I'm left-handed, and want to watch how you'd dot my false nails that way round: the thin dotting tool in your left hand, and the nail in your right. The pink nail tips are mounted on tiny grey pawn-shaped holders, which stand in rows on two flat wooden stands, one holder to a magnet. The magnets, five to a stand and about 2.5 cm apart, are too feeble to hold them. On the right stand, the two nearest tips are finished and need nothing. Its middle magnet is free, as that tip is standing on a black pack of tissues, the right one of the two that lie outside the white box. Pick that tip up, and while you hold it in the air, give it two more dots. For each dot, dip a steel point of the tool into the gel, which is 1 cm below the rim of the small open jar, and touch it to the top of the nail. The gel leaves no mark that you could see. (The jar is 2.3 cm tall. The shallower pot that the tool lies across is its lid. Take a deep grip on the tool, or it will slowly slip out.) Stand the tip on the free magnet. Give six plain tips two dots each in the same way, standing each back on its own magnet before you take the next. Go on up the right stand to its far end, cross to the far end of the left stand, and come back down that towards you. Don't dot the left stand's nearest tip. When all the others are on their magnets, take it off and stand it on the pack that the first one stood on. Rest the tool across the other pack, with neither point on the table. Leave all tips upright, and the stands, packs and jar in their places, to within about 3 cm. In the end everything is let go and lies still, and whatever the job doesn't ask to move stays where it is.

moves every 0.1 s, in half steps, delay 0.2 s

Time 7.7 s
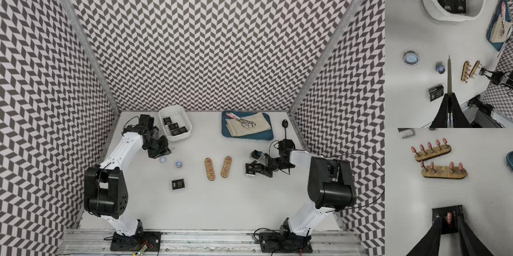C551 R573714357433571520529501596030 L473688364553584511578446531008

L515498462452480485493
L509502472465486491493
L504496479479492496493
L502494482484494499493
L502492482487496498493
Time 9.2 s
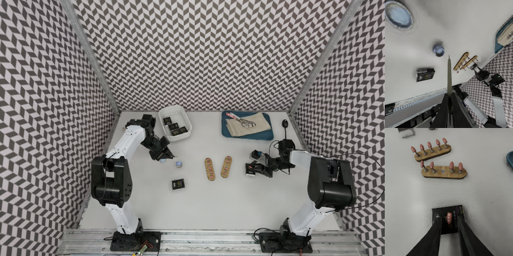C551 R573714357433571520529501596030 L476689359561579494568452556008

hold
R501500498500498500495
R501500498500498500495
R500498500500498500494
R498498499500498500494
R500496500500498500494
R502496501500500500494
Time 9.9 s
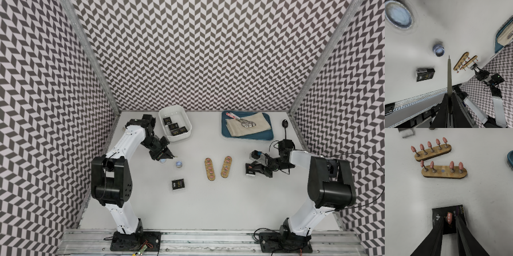C551 R573714357433571519529502596022 L476689359561579494568452556008

R501496503501500498494
R499496504503500499494
R499496504503500499495
R502496504503500499495
R502496504503500499495
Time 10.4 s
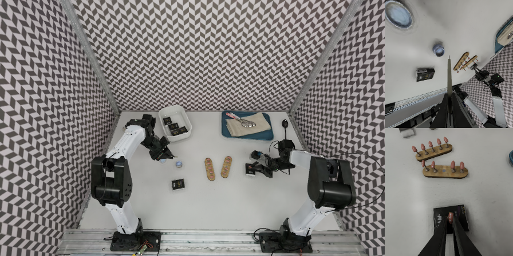C551 R573714356433572519529502596011 L476689359561579494568452556008

R502496504503500499495
R499496504503500499495
R499496504503500499495
R499496504503500499495
R501490506504500501507
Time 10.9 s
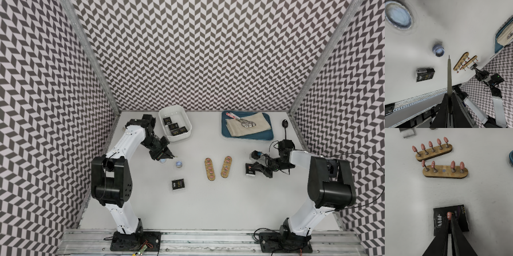C551 R573714356433572519529502596007 L476689359561579494568452555008

R501482506506500499500
R501468506511500498500
R499456504514500497500
R501448503516500498500
R501450498514500497500
R483462496507498500500
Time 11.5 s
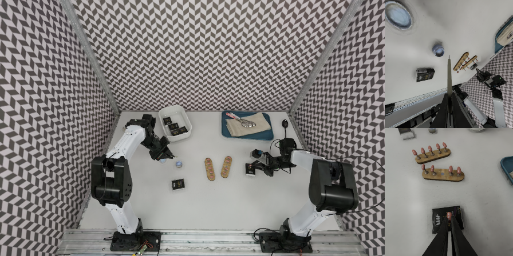C551 R573708358433571524529495596007 L476689359561579494568452555008

R466472497502496501500
R436484499498492503500
R412490499494490506500
R390494504496488507500
R378494510496490507500
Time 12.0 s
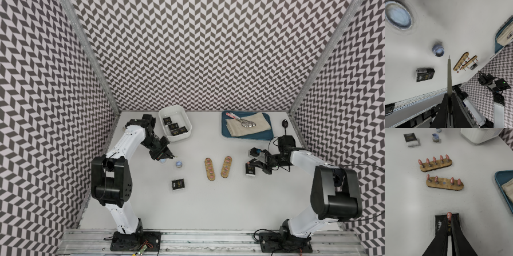C551 R565704357431570521523493597007 L476689359561579494568452555008

R371498518496490507500
R370504522494492508500
R372508523493492507500
R372506523494494506500
R369504524496492507500
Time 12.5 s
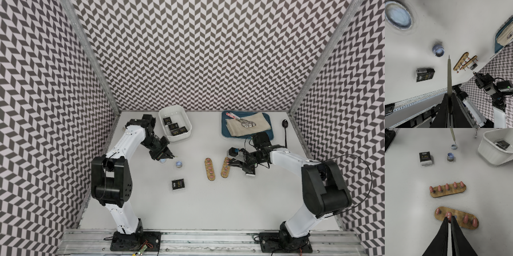C551 R538703356425566508508497600007 L476689359561579494568452555008

R367504523497492508500
R371506520496492507500
R374508520496492507500
R387508519497494505500
R398510516497496505500
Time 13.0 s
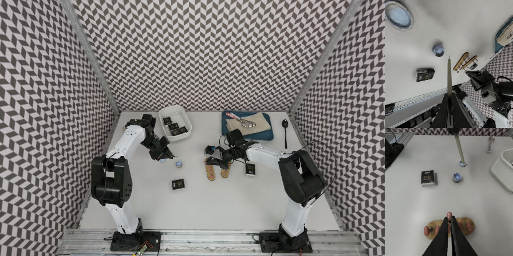C551 R511703358422562497496500600007 L476689359561579494568452555008

R423522511496498502500
R442534512496500502500
R467538510
R482536509
R487522508
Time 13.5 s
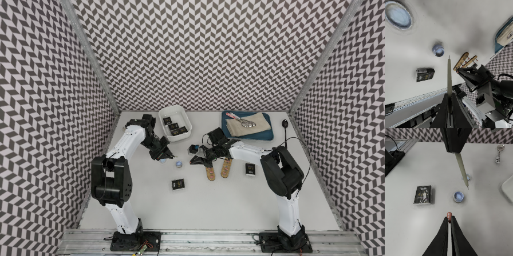C551 R496706359421560492491503600007 L476689359561579494568452555008

R488514507
R489512505
R491514503
R493514503
R493514503
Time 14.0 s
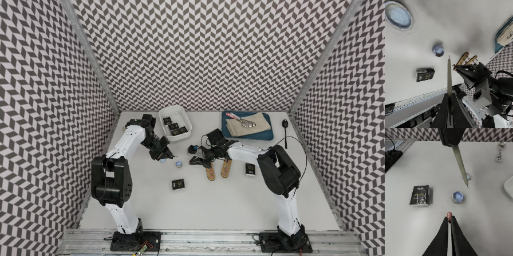C551 R495707360420560492492502600007 L476689359561579494568452555008

R496512502
R499506502
hold
hold
hold
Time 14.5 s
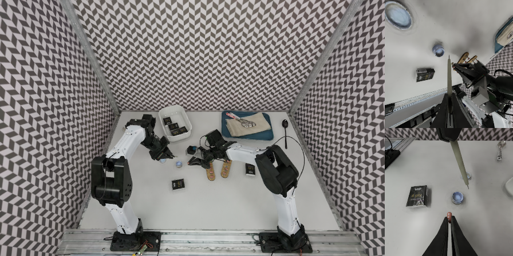C551 R494709361420560493493502600007 L476689359561579494568452555008

hold
R500502500 L502500497
L504500491500502500493
R496500502 L505500489
R495502504 L504500486
R493500507 L504500486
R489498509 L503500485499502502493
R489494509 L504506486497502501493
R491494506 L503512488494502501493
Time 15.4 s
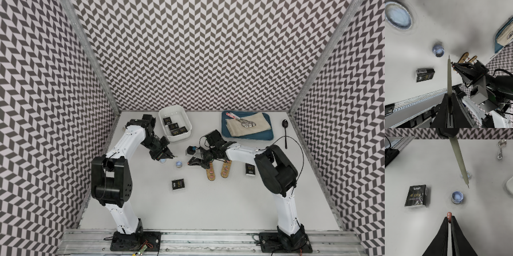C551 R494709361420560493493502600007 L476689359561579494568452555008

R495496504 L502522487492502502493
R497498505 L502532487487502501493
R497498505 L502540487484502502493
R498498503 L502544487482502502493
L502540487484502502493
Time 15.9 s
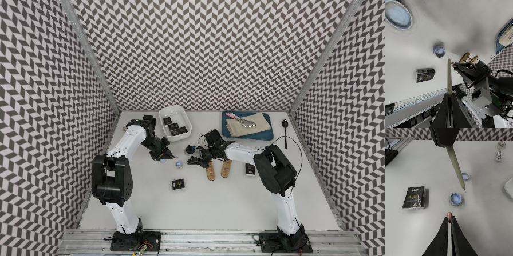C551 R493709362420560493493502600007 L476691359561579492568454557008

L502534487486502503493
L502526487489502502493
L502524487490502501493
L502522487490502501493
L502520487492502502493
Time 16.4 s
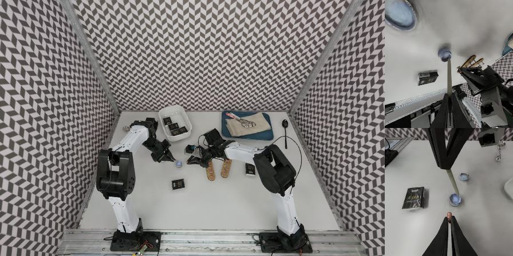C551 R493709362420560493493502600007 L476697359560579486568458560008

L502514487493502500493
L502510487494502501493
L502508487
L502510487
L502510487
L502508487
L502508489
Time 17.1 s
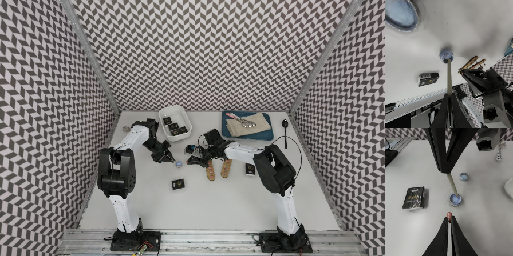C551 R493709362420560493493502600007 L476698358560579485569460560008

L500504493
L499504494
L499504494
L499504494
L498504496
L498504496
L498504496
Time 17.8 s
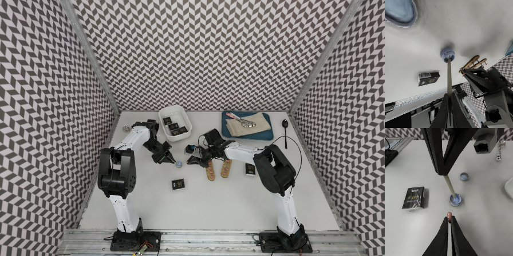C551 R493709362420560493493502600007 L477699357560578484569460561008

L498504496
L498504496
L498504496
L497502498
L497502498
L497502498
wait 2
L498490499502500501493
L498480499507500500493
L501462498513500499493
L501444498520500499493
L511428498526504498493
L522414500530506494493
L535416497530510491493
L543424493528512490493
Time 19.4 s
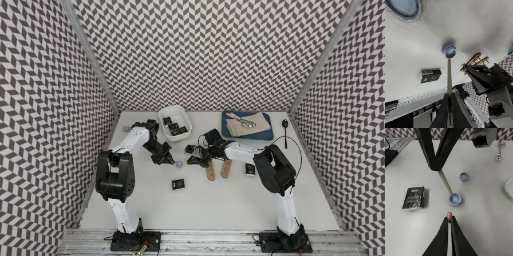C551 R493709362420560493493502600007 L477695355558580486571459557008

L545442494521512490493
L542454494517512489493
L533466500514508490493
L527470506511506491493
L519470510511502491493
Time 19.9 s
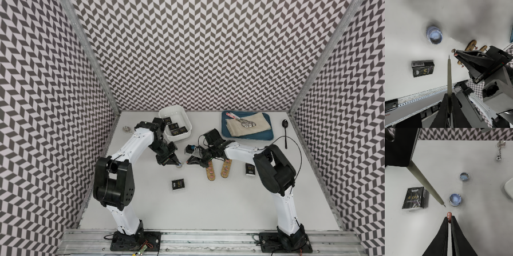C551 R493709362420560493493502600007 L484690350557581484576456547008

L513472513511500491493
L511472517511498491493
L511472517511498491493
L511472517511498491493
L511472517511498491493
L509472516511500491493
L509472516511500491493
L507474514510500492493
